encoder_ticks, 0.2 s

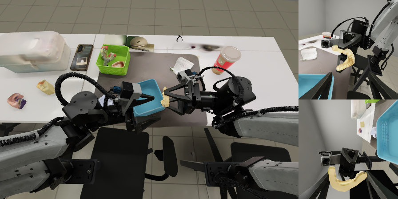R joints 23 91 21 70 -64 94, 226 -46 176, 4 100 0, -6 1 -100, 72. L joints -44 78 19 53 33 -11, 192 -5 176, 22 -97 -9, -94 -24 24, 72. Camera 59 8 546, 40 0 -92, 2 -100 1
2313,3082,2289,2848,1320,3115,72,1542,2934,2266,2648,2420,1927,72

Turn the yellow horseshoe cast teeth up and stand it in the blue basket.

2313,3082,2289,2848,1320,3115,67,1527,2957,2294,2664,2403,1920,72
